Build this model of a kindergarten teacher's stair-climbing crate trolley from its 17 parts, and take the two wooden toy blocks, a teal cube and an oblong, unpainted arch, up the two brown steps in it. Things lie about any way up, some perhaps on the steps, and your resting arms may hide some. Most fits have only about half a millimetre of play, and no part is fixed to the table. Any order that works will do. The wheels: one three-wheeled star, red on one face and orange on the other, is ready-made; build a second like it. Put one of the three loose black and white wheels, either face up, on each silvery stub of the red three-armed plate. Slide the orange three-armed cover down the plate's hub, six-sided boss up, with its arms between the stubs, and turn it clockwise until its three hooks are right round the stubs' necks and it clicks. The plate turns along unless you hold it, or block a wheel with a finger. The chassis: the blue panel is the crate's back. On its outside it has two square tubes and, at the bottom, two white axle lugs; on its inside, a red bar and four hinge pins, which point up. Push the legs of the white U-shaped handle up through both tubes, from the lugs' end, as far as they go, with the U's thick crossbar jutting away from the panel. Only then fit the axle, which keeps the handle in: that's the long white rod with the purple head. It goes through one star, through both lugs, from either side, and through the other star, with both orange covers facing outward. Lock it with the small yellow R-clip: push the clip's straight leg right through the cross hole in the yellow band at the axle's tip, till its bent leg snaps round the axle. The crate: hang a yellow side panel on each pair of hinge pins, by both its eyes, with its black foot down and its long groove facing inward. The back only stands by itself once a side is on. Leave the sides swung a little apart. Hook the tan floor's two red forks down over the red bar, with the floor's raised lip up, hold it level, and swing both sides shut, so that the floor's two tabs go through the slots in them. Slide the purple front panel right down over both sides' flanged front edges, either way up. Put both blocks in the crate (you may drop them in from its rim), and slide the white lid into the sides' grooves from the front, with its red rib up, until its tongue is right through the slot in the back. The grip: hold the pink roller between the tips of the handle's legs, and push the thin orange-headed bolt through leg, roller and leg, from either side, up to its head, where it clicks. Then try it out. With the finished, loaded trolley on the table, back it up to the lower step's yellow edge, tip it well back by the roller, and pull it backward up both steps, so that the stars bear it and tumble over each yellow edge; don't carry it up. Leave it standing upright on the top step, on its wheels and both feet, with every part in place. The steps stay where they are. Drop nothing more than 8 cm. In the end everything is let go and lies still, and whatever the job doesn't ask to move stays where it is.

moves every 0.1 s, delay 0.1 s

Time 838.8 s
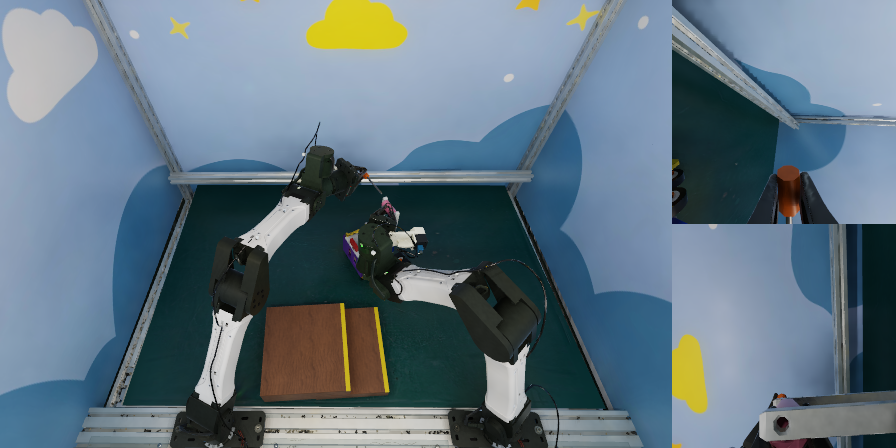C551 R530670401532502595493600500020 L515666431569532565532406512014

L524511465492510504490
R500498501 L524511465492510504490
L524511465492510504490
L522511468493509504490
L514512477493508504490
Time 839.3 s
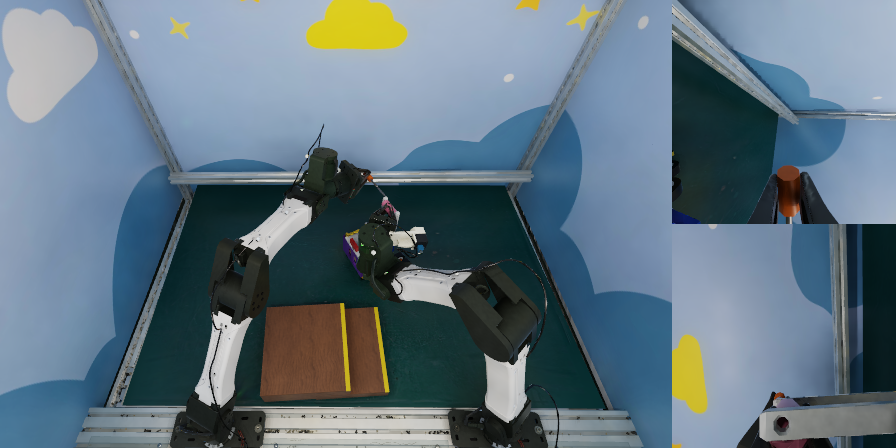C551 R530670401533502594493600500020 L517665427570532564532406512014

R498499501 L511515481493507503490
R499499501 L509518486493506503490
L500515496495502503490
L494515501496500503490
L493515502496499503490
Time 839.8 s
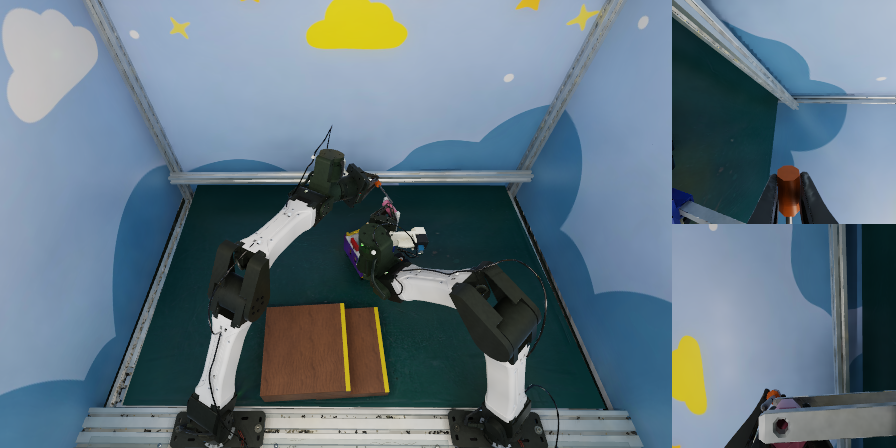C551 R530670401533502595494600500020 L522665421574534558533406512014

R499498500 L494514502497499503490
R500498500 L496514501497500503490
R500497500 L497513501497500503490
R500497500 L497512501498500502490
R501496500 L498511501498499503490
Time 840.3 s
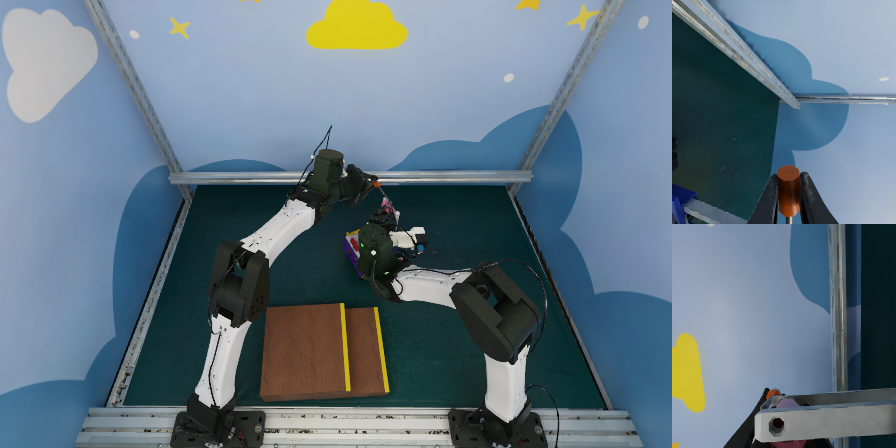C551 R530670402531503595494600499020 L522665421575535557533407513014

R501497500 L498511501498499503490
R501497500 L498511501498499502490
R500497500 L498511501498499502490
R500497500 L498510501498499502490
R501497500 L498510501
R500497500 L498510501
R501497500 L498510501
R501497500 L498510501
R500497500 L498510501
R501497500 L498510501
R501497500 L498510501
R500497500 L498510501
R501497500 L498509501
R501497500 L496503505499499501490
R501497500 L494497508500500500490
R500497500 L492497513
R501497500 L491498518
L490499523
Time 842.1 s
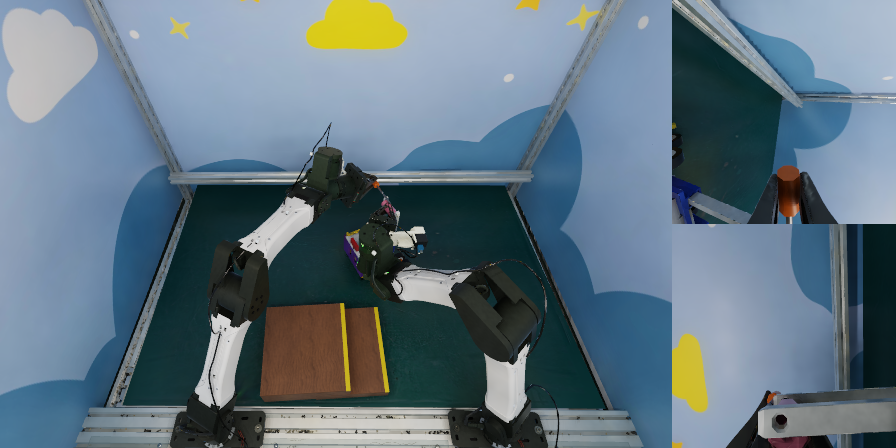C551 R529670402531502595493600500020 L521665421575537555535408514014

L489499527502498498490
L488499528503497498490
L488499527503496498490
L491496523503496498490
R498503500 L495492519504496496490
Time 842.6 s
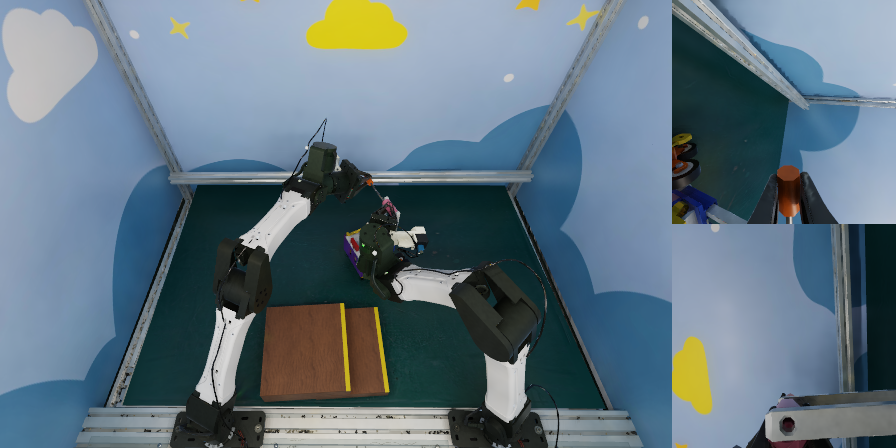C551 R530668402533500594491600503020 L517670426573543553539410518014

R498508499496499497490 L500474517508497493490
R498509499496499496490 L502459516512497491490
R498509499496499496490 L502457518513497491490
R498508499496499497490 L501459520513496491490
R498507499497499497490 L501459520513496490490
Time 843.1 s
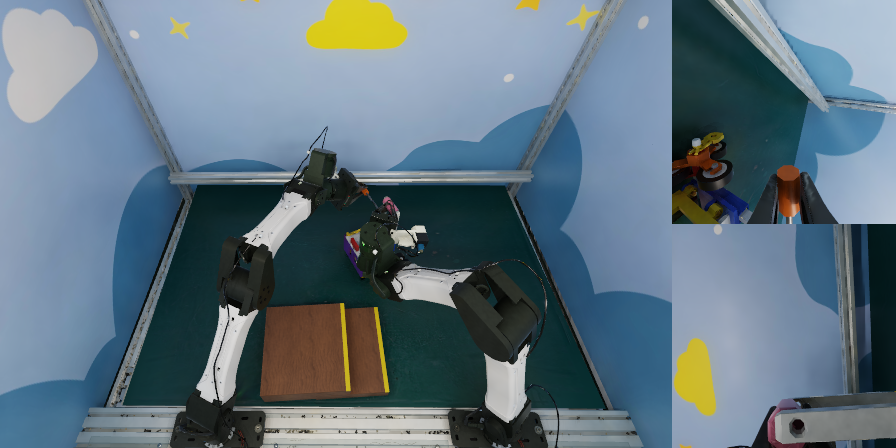C551 R530668402533501594491600502020 L515678427571550550544413524014

R498505499 L502459519513496490490
R498503499 L503458518513496490490
R498502500 L504458518513496490490
R499502500 L504458518513497490490
R499502500 L504458517513497490490
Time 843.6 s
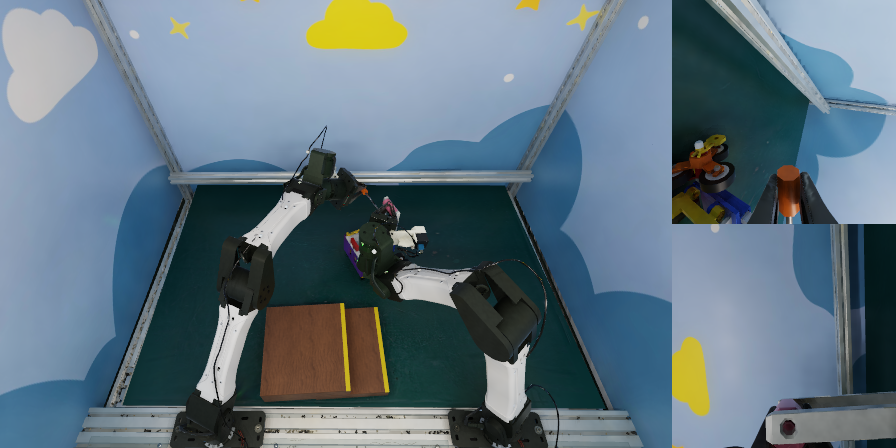C551 R530669402533502594493600501020 L515679427570550551544414524014

R499502500 L504459517512497490490
L504463515512497491490
L503469513511498492490
L503478510509499494490
L502483507507500496490
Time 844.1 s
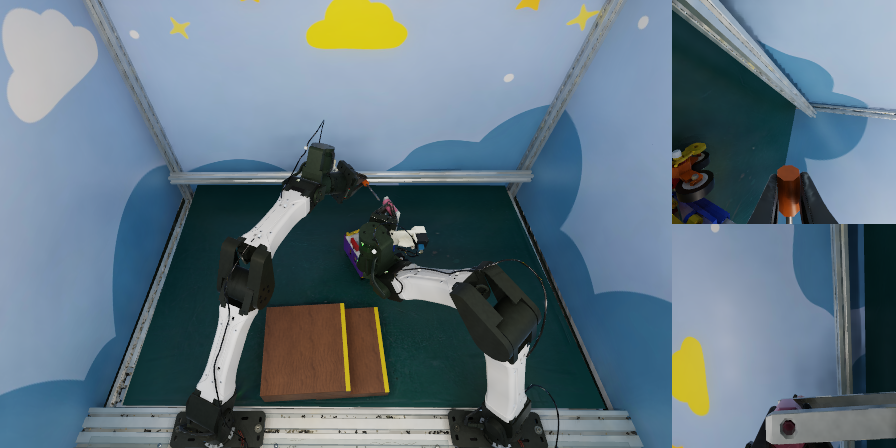C551 R530669402533502594493600501020 L515672431572542555538410520014

L502487505506500497490
L502491503504500498490
L502494501503501499490
L501498500
hold
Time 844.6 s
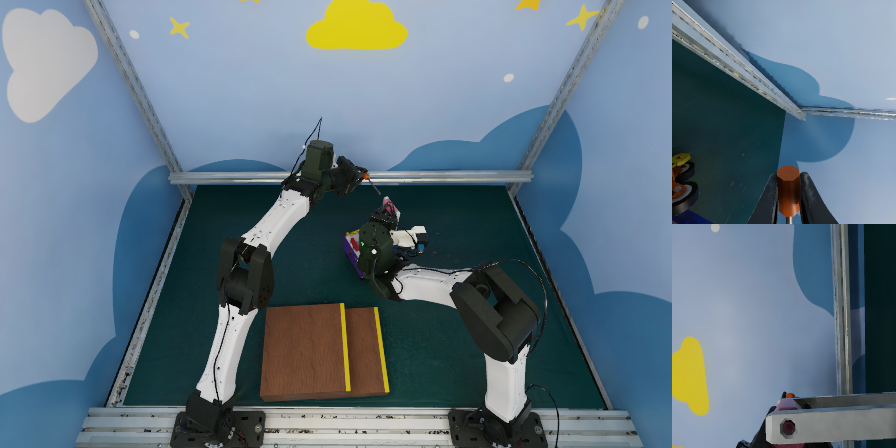C551 R530669402533502594493600501020 L516668432573538558535408516014

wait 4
R501500501
R502500501500501500490
R503500502500502500490
R503500502
R502500502
R502500502
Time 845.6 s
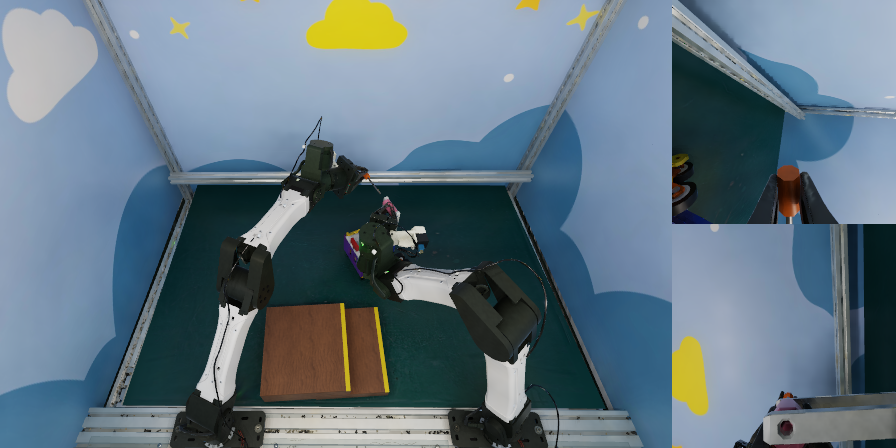C551 R530669402533502594493600500020 L516668432573537557535408515014

R502500502 L500502499
R502500502
R502500502 L500502499
R502500502 L500502500
R502500502
hold
L500502500
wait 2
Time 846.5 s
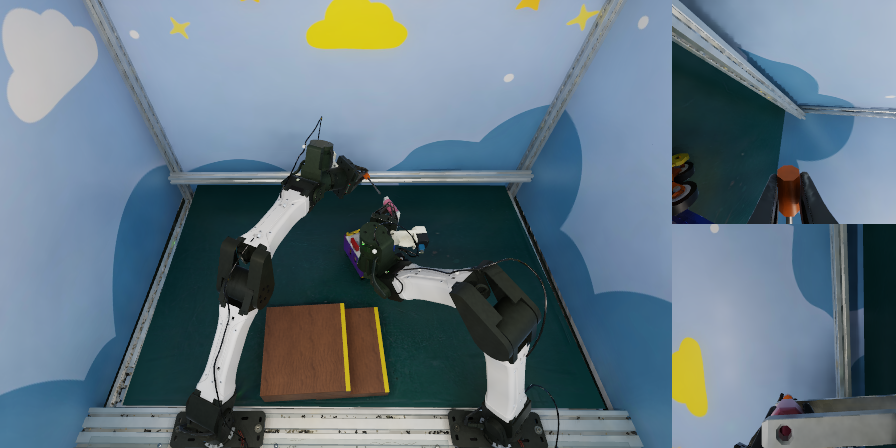C551 R531670402533502594494600500020 L516668432573537557535408515014

hold
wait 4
L503500498
L507501496499502500490
L508501495
L510501494
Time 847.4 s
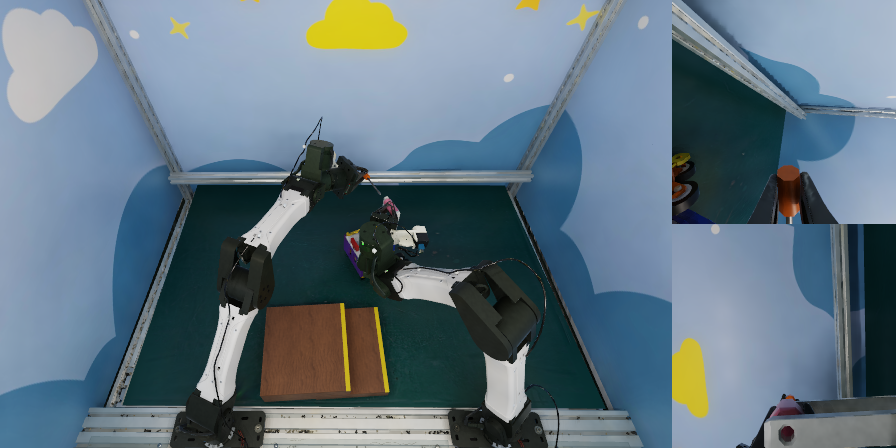C551 R531669402534502594493600501020 L516668432573538557536408515014

L508501493
L508501492
L509501490
L509501489
L509500488
L508493489
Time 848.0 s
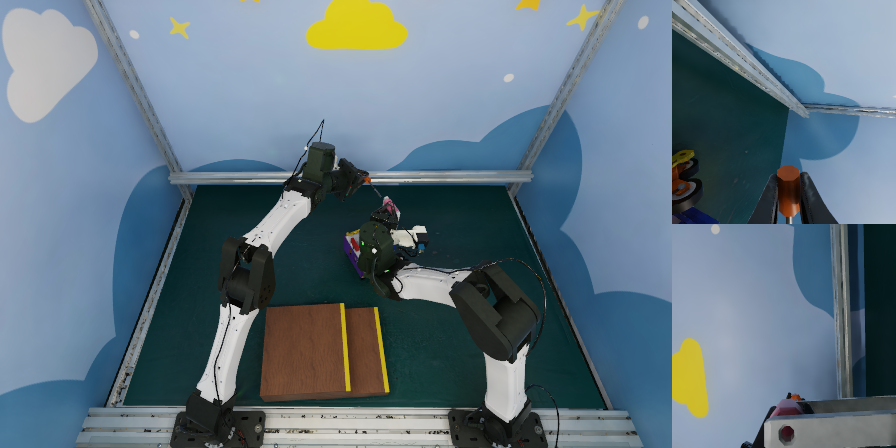C551 R531669402534502594493600501020 L517672431573541555537409518014

L507486490
L507480491503500498490
L506476492504500498490
L505475493505500497490
L504475493505500497490
